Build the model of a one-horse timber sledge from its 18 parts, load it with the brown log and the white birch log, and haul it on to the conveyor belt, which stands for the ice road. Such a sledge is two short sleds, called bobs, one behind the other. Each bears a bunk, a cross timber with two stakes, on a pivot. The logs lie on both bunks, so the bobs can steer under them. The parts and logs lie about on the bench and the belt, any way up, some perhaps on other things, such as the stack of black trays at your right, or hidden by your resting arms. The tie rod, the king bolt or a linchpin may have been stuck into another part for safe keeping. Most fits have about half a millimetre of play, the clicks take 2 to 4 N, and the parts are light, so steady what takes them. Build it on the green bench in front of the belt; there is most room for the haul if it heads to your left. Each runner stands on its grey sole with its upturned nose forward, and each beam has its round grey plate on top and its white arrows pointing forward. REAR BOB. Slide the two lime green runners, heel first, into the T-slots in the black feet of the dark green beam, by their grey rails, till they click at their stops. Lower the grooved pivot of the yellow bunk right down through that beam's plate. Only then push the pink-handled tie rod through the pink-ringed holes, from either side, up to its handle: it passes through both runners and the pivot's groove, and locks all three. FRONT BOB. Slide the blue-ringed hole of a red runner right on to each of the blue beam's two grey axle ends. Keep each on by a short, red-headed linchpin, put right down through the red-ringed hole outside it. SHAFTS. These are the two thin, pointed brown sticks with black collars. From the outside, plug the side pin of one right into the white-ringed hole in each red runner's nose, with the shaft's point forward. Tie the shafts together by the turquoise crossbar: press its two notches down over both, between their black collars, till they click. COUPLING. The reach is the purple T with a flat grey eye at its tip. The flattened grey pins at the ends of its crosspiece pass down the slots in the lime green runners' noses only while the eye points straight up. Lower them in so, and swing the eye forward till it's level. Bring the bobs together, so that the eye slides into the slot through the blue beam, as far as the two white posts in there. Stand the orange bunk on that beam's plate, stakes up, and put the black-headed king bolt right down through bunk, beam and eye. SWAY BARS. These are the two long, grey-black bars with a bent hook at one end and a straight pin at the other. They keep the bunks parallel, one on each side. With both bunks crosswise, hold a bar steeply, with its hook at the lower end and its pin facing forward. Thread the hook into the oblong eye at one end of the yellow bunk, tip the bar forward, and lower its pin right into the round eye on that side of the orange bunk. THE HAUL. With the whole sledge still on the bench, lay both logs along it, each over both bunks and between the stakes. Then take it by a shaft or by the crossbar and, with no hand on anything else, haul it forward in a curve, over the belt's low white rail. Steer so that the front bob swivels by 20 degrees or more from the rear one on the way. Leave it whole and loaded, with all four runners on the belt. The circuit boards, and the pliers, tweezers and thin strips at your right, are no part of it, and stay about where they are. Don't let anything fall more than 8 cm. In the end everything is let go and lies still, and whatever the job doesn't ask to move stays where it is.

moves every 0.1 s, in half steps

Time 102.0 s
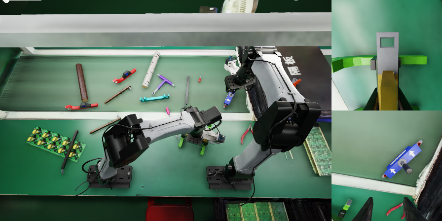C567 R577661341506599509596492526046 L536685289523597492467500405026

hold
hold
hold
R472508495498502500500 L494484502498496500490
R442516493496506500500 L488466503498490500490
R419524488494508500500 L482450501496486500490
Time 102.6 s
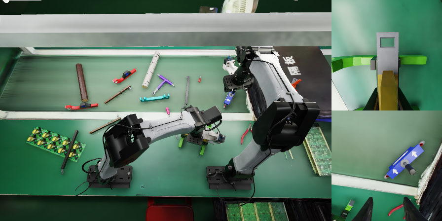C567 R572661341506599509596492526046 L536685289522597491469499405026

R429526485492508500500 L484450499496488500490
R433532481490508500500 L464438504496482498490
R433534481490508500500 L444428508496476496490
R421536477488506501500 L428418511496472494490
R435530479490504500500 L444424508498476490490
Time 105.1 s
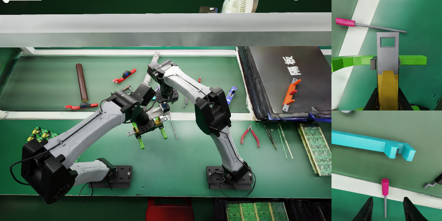C567 R499682332505599490594499534046 L482666298527596495543484411026

R493504482494502496500 L446492500499478488490
R503502486494502496500 L438496503500476490490
R501502488 L462490502502484490490
R502502490 L474488499504490490490
R501504488 L478490499504490490490
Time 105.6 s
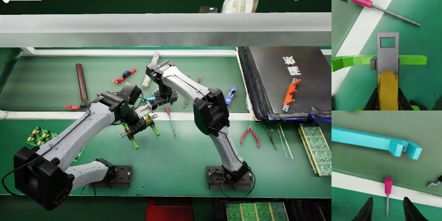C567 R499682332505599489594499534046 L472668300528596497556481420026

R504504490 L474490499504490490490
R504504494 L476490499504490492490
R502504494 L482488499504494492490
R502504496 L486488497504496492490
R500504498 L488488495506496492490
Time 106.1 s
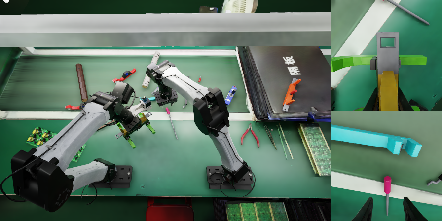C567 R499682331506599488594498533046 L466669301528596498563480425026

L488490495506496492490
L488488495506496492490
L492486496506498492490
L498486496506500492490
L502486492506502492490
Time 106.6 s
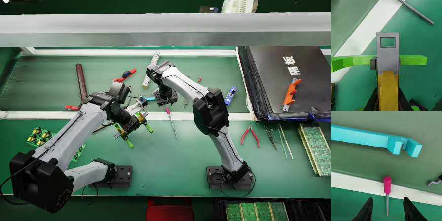C567 R499683331506599488594498533046 L464669302528596499565480427026

L504486492506502492490
L504486492506502492490
L504486492506502492490
L504488496506502494490
L504492498
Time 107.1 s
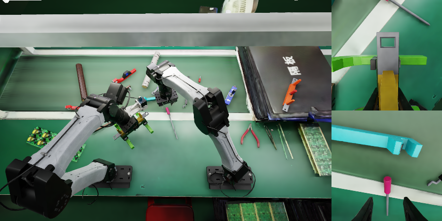C567 R499683331506599488594498533046 L464667301531595501564480426026

hold
hold
hold
hold
R496518502502500502489
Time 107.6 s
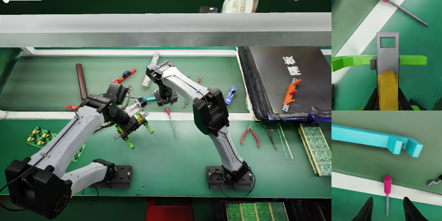C567 R499683331507599488594498533044 L464667301532595501564479426026

R494532504504500504489
R490538508506500504493
R488530511506500506500
R489520513506500506500
R492518508
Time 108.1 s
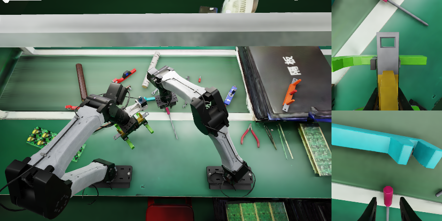C567 R500690330507599487594498533035 L464667301532595501564479426026

R494518506
R496518504
R496512504
R496510504502500502500
R496508504502500502500
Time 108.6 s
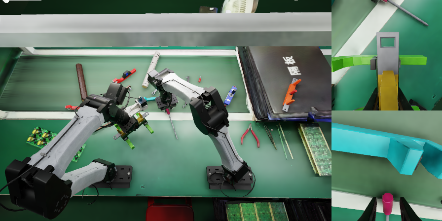C567 R500693329507599487594498533035 L464667301532595501564479426026

R496506504
R498506502
R496502504
R496500504
R496498506
R496498506
R496498504
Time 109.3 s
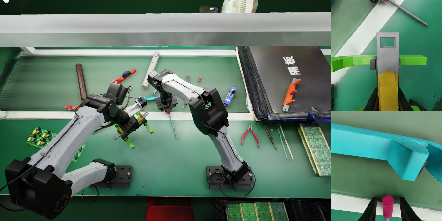C567 R500694329507599487594498533035 L464667301532595501564479426026

R496498504
R498498504
hold
hold
R498498502500502500465
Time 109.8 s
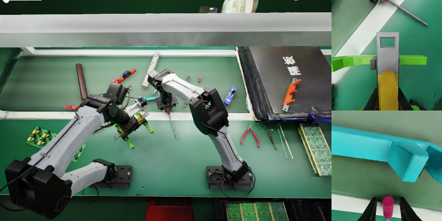C567 R500694329506599488594498533025 L464667301532595501564479426026

R498498502500502500465
R498498502500500500486
R498498502500500500488
R500498500500500500488
R500498500500500500488
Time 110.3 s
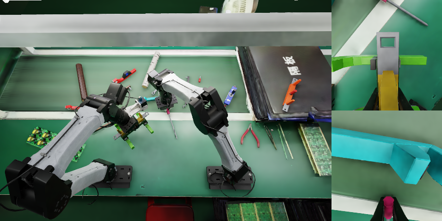C567 R499694330506599488594498533013 L464667301532595501564479426026

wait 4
R494472504498506508490
R486446511499512514490
R481434527501522526490
R482434539504528534490
R486436551504534538490
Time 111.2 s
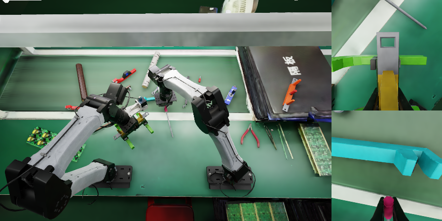C567 R497689332496599486597508524013 L464667301532595501564479426026

R483432561508536544490
R473428565512536548490
R467428568514536549490
R467434566514536549490
R469446565512534550490
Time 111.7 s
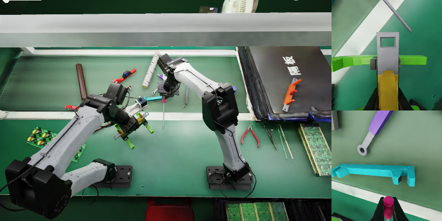C567 R494683343471595493596530502013 L464667301532595501564479426026

R471454567512534550490
R471456569514534551490
R471456571514536551490 L502500510502496498490
R469452575516534553490 L505498520506492498490
R468452580518534553490 L497512532506480498490
